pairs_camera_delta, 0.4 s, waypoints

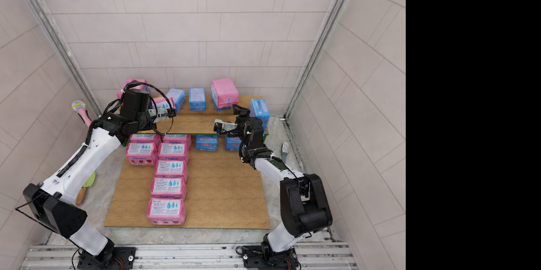R 129 -87 840, -30 -67 67, -16 73 66, 92. L -214 -93 762, -1 -31 95, -10 -94 -31, 69. Camera 860, -1 -64 -77

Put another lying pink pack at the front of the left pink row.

R: position x=-3 y=-28 z=+11 rotation rx=+6.7 ry=+10.9 rz=-3.3 grip=+1 | L: position x=-73 y=+83 z=-26 rotation rx=-22.4 ry=+18.2 rz=+2.3 grip=-41
